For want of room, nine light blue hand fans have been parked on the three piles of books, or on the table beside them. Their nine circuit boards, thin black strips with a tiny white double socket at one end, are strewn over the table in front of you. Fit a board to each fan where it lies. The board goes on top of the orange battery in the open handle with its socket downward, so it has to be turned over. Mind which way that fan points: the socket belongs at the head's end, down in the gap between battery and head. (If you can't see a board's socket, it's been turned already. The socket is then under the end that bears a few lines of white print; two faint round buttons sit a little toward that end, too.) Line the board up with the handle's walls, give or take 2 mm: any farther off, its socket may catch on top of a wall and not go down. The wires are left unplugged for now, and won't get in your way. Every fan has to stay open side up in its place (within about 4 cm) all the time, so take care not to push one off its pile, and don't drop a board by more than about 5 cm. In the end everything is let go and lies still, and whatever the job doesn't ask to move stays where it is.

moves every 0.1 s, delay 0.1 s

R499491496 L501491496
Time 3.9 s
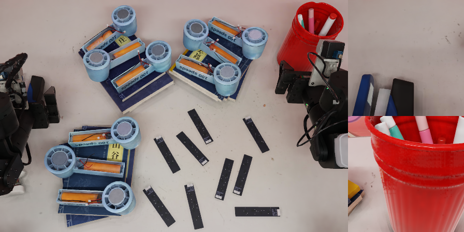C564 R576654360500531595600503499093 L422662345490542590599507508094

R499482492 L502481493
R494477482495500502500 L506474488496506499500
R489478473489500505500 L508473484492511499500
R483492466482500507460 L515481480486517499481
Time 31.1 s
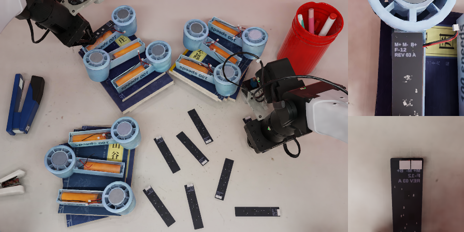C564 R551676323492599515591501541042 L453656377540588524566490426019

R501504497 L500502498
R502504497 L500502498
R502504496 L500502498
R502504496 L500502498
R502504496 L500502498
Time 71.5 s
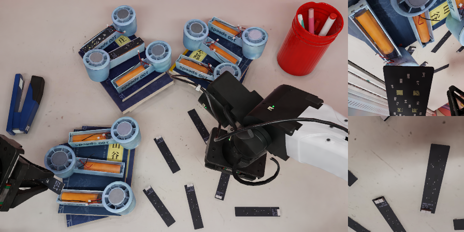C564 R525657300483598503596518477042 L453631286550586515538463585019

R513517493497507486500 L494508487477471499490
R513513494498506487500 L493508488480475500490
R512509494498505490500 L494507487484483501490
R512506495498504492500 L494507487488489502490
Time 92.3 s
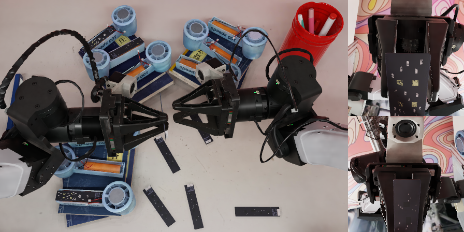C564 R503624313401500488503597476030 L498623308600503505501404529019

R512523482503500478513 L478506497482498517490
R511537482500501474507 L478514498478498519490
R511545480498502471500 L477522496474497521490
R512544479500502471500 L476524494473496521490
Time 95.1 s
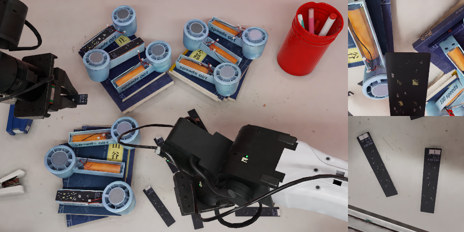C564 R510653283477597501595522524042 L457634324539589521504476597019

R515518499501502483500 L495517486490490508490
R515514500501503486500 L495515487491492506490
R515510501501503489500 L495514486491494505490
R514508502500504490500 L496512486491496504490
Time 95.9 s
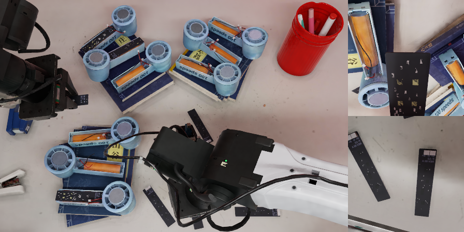C564 R510656283485599503596514525042 L457636325533592522497478598019

R514509500499503491500 L498510484492499503490
R513508500499503491500 L498510484492499502490
R513509500499503491500 L498510484492499502490
R513508500499503491500 L498510484492499502490
R513509500499503491500 L498510484492499502490
R513509500499503491500 L498510484492499502490
R513509500499503491500 L498510485493499502490
R513508500499503492500 L498509488494499502490
R513508500499503492500 L498505492496499502490
R512507500500502493500 L498502495
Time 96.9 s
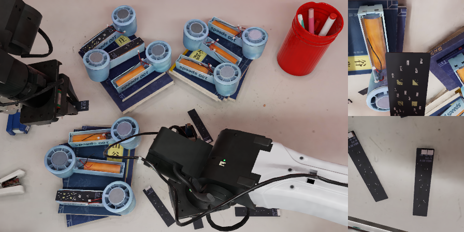C564 R511656283486599503596513525042 L457638323532593518496482598019

R511506501500502493500 L498502496
R510506501500502494500 L498502496
R510506500500502494500 L499502496
R510506500500502494500 L499502496
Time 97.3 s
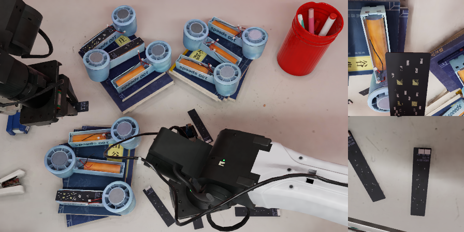C564 R511656283487599503596512525042 L457638322532593518496483598019

R510506500500502494500 L499502497
R509506500500502494500 L498502497
R509506500499502494500 L498502497
R509506500499502494500 L499502497
R509517508499503493500 L498515494495500502490
R508527516498503492500 L497529491491499504490
R507537519497503490500 L500540490489499506490
R507538518498502491500 L503539493489499506490
R506530512499501493500 L504527497493499504490
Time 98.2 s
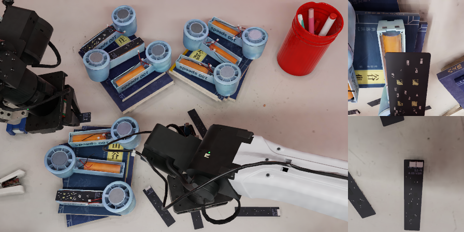C564 R512663286493600500597506522042 L457647319528596509496492600019

R506525508499501495500 L506520500496498503490
R508524506499501494500 L507517500497498503490
R511526504498501493500 L508517499496499503490
R513525502498501493500 L506516498496498503490
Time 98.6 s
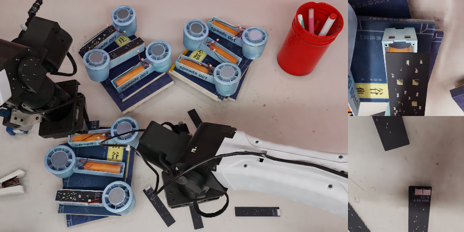C564 R509669289494600500597506522042 L459653319525597503496497600019

R514522502498501493500 L503513498496498503490
R514519501499501493500 L502509498497498502490
R513518501499501494500 L502508498498499502490
R514519500499501494500 L504508499
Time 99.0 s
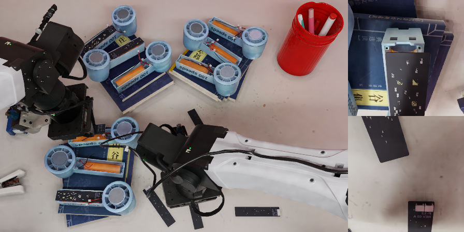C564 R509673290495600500597505522042 L461657319524597500495501600019

R515520500499501494500 L505508499
R515519499499501494500 L504509498
R515516499499501494500 L501507498
R514513500499501494500 L499505498
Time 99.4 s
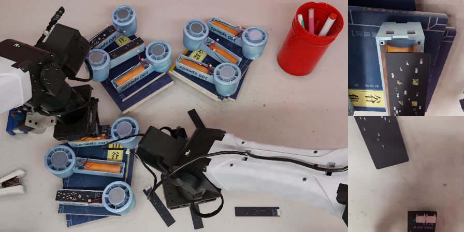C564 R509675290494600500597505523042 L463658319524597501496500600019

R514511500499501493500 L498504498
R515511499498501493500 L498504497
R515511499498501493500 L498504497
R515510499498501493500 L498504497
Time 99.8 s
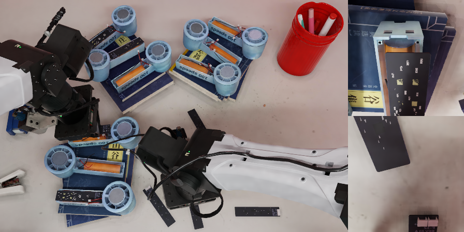C564 R509676290494600500597506523042 L463659320524597501495500600019

R515510499498501493500 L498504497
R515510499498501493500 L498504497
R515510499498501493500 L498504497
R515510499498501493500 L498503497
R515510499499501493500 L499502497
R515510499499501494500 L499500498
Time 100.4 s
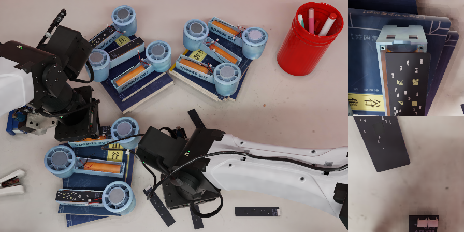C564 R509676290494600500597505523042 L463659319523597500495501600019

R515510499499501494500
R515510499499501494500
R515510499499501494500
R512503500500501496500
R510497502501501498500 L500500498
R509495502502501499500
R513497501500501497500 L500500498
R516499500499501495500
R516500498498500494500
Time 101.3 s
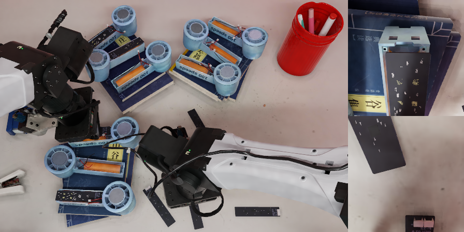C564 R510676290495600500597505522042 L463660319523597500495501600019

R513503497499500495500
R510506497499500496500
R508509498500500497500 L499499498
R508510498
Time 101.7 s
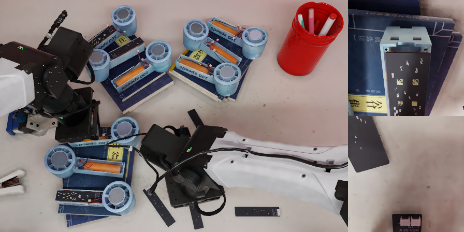C564 R512676290498600499597502522042 L463660319523597500495501600019

R507508498
R506508498
R507508498 L500498500
R507507498
R508507498
R508507498 L500498500
R507508498
R507508498
R508508498
R508507498
R507507498
R508508498
R507508498
R508507498
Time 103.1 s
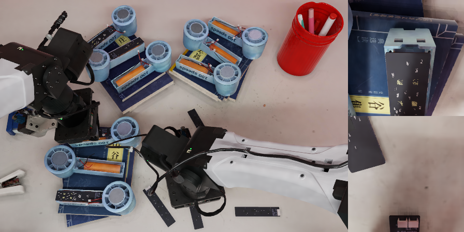C564 R512676290498600499597502522042 L463660318522597499495502600019

R507507498
R508508498
R507508498500500497460 L500500500500500500514
R508508498500500497460 L500500500500500500512
R505507497499500498479 L500500500500500500510
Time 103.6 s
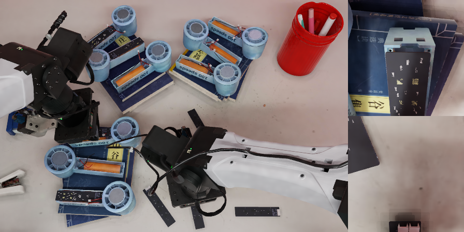C564 R513676290499600500598501522019 L463660318522597500495502600030

R505507496498500498482
R505507496498500498482
R505507496498500498482
R505507496
R504507497
R504507497
R504507497
R500495499501500503490 L500492501503500499500
R496483501504500507490 L501484502506500497500
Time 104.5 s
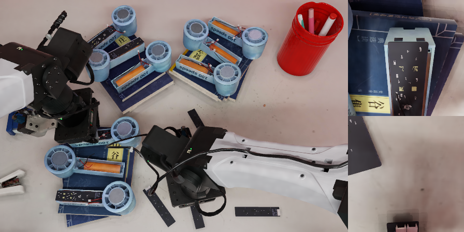C564 R513676290499600500597501522019 L463660318523597500495501600030

R496477503504497512490 L501472502510500496500
R496472504504494516490 L501465502512500495500
R497473505502492518490 L500476501514522498540
R498477504501490518490 L500490501516544503540
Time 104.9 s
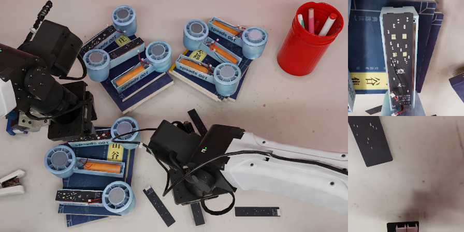C564 R513670292488599504596511526019 L463649319527595512498488599048

R497478503501489518490 L501501502518562508526
R495477503501488519490 L501504503520572510506
R493476503502488520490 L501504503522577510500
R493476504503488520490 L501504503523579511500
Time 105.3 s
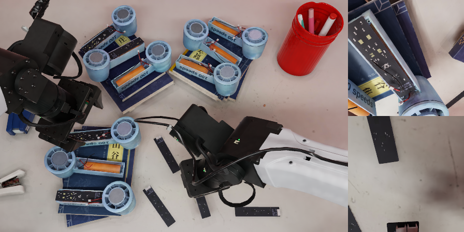C564 R514665294475597503592523532019 L463648318528595512547475585074

R493476503503487520490 L501503504523581511500
R492475504504487520490 L501504504524581511500
R491475504504487521490 L503497504521564502500
R491475503505487521490 L505491504517546494500
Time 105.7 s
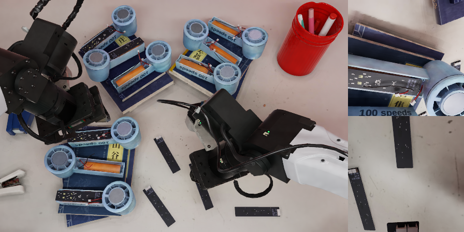C564 R514659297459591503584536541018 L462648317527596512592471525074

R491474503505487522490 L509486501513533486500
R490472503506487522490 L513482500511526482500
R490471504507488523490 L519481499511523479500
R490471503507488523490 L522481498512521478500
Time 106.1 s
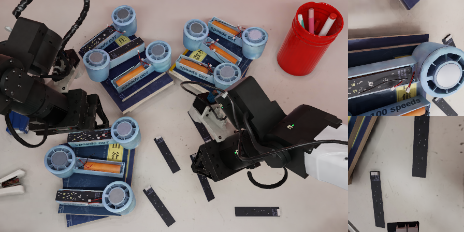C564 R514653300443582502572549550018 L463645315541591510591460489074

R490471503508488523490 L523482498512520477500
R489470504508488523490 L524480499514519476500
R489469504509488523490 L526480501515518475500
R490468504510488523490 L526480501516518475500
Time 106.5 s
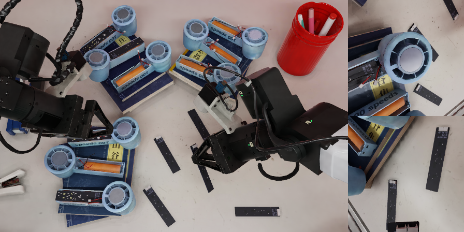C564 R513648303431572502561556556018 L467642312556582508581447474074

R490467503510488523490 L526479502517517475500
R490466503511489524490 L526477503518516474500
R490466503511489524490 L527477502519516474500
R491465502511489524490 L528476501520516474500
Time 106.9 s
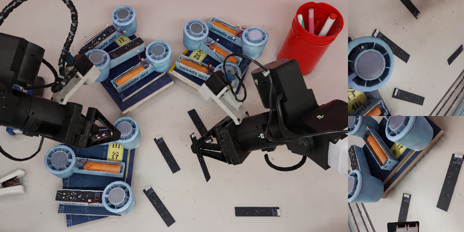C564 R512642306420560502547562563019 L473640309572569507565436459074

R491464503512490524490 L527475501521515473500
R491464503513490524490 L527474501522514473500
R491465502513491523490 L526474502523513473500
R491463503513491523490 L527472502523513473500
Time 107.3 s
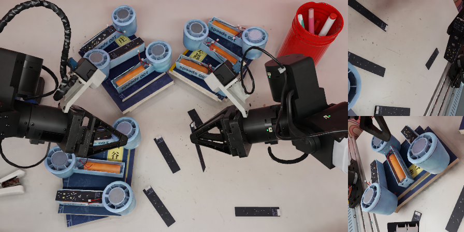C564 R511636309410544502533563570019 L478638307585553506547431445074

R491463503513492523490 L528471502523512472500
R491464503512492523490 L527470502523511472500
R489466501512492523490 L526470501524510472500
R488466501512492523490 L526468502526509472500
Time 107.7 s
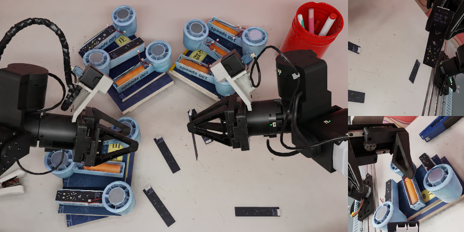C564 R509630311404527502519561577019 L485637306594533505528431433074

R486466500513493523490 L526468503526508472500
R485465498514493523490 L525470504526507472500
R485469496512494517490 L524471503523505478500
R486473492510495512490 L522471501520504483500
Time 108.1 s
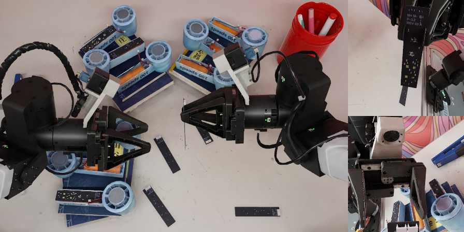C564 R505626314400510502507558581018 L492635306599514504512436424074

R489477490508496508490 L519472501517503487500
R491484492506497506490 L513476504514501491500
R493489495504498504490 L510483506511500493500
R494492497503499503490 L510487506509499495500
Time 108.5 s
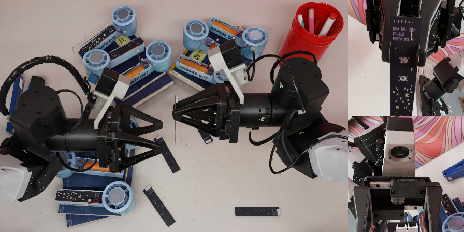C564 R502622313400503498500554584019 L497632305600505501504442419074

R495492497503499502490 L511487506509499495500
R495491497503499502490 L512487506509499495500
R495491497503499502490 L510487508509500495500
R496491498503499502490 L507487508508500496500
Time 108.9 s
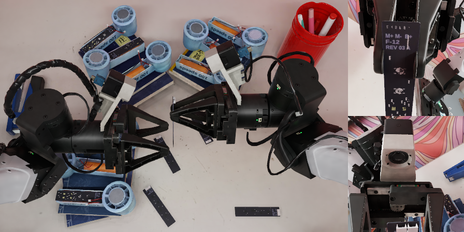C564 R501622312400503498500554584019 L500632304600505501504442418074

R496491498503499503490 L504486508508500496500
R497491498503499503490 L503487506508500496500
R497491498503499503490 L503488505508500496500
R498490498504499502490 L503488505508500496500
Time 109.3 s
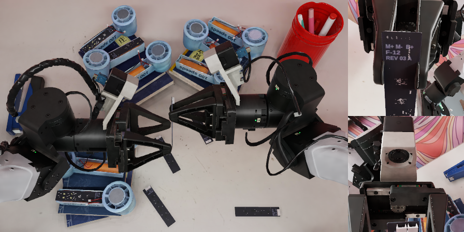C564 R501622312400503498500554584019 L501632305600504501504443418074

R498490498504499502490 L503488505508500496500
R498491498503499502490 L503488505508500496500
R497490497503499502490 L503488505508500496500
R498490498503499502490 L503488504508500496500
R498490497503499502490 L503488504508501496500
R498490497503499502490 L503488504507501496500
R498490497504499502490 L503488504507501496500
R498490497504499502490 L503488505508500496500
R498490497503499502490 L503488505508500496500
R498490497503499502490 L502488505508500496500
R498490497504499502490 L503488504508501496500
R498490497504499502490 L503488504508501496500
R498490497504499502490 L502488504508501496500
R498490497504499502490 L502488505508500496500
R498490497504499502490 L503488505508500496500
R498490498504499502490 L503488505508500496500
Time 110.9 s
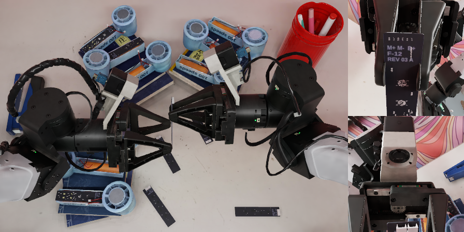C564 R501622312400503498500554584019 L501632305600504502504443418074

R499491498503499502490 L502488504508501496500
R500492499503500502490 L502488504508501496500
R500493499503500502490 L503488504508501496500
R500493499503500502490 L503488505508500496500
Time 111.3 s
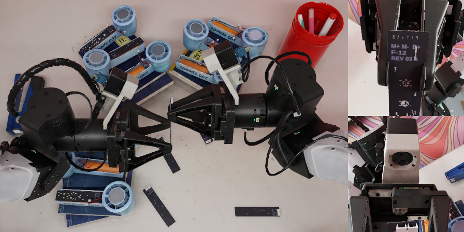C564 R500621312400503498499553585019 L501632305600504502504443418074

R500494498 L502488505508500496500
R500494498 L502488505508500496500
R500494499 L503488504508501496500
R500495499 L502488504508501496500
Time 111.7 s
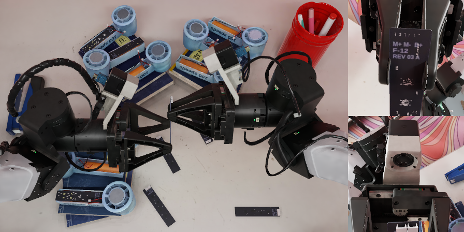C564 R500621312400502498499553585019 L501632305600504502504443418074

R500495499 L502488504508500496500
R500495499 L503489505508500496500
R500495499 L504491506508500496500
R500495499 L504491505508501496500
R500496499 L504491505508501496500
R501497499 L504489505508501496500
R501497499 L504488505508500496500
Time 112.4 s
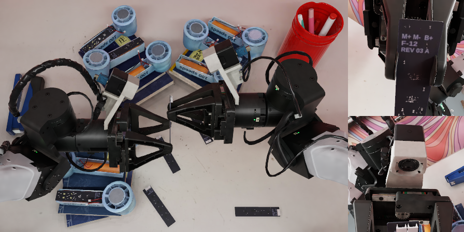C564 R500620312400501498499551586019 L501632305600505502504442418074

R500498499 L504488505508500496500
L503488505508501496500
L503488505508501496500
L503488506508500496500
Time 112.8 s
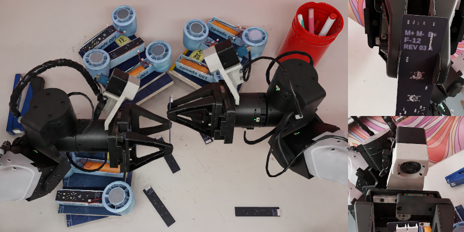C564 R500620312400501498498551586019 L501632305600505502504442418074

L503488506508500496500
L503488506508500496500
L503488506508500496500
L503488505508501496500
L503488505508501496500
L503488505508501496500
L503488506508500496500
L503488506508500496500
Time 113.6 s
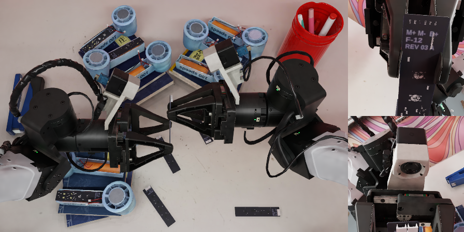C564 R500620312400501498498551586019 L501632306600505502504443418074

L502489505508500496500
L502491504507500496500
L502492504507500497500
L501492503506500497500
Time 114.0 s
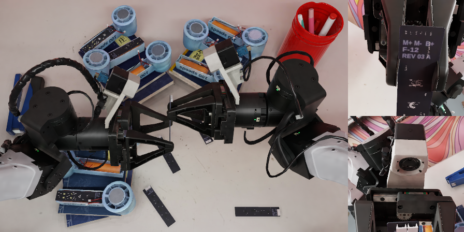C564 R500620312400501498498551586019 L501631306600504502504444417074

L501492503506500497500
L501492503506500497500
L501492503506500497500
L501492503506501497500
L501492503506501497500
L501493503505500497500
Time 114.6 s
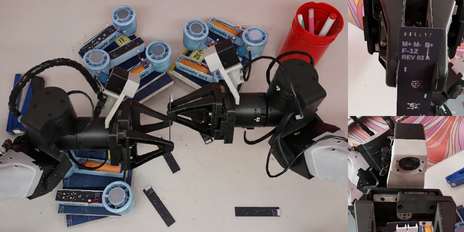C564 R500620312400501498498551586019 L502631306600503502504445417074

L501493502505500498500
L501494502505500498500
L501494502504500498500
L501494502504500498500
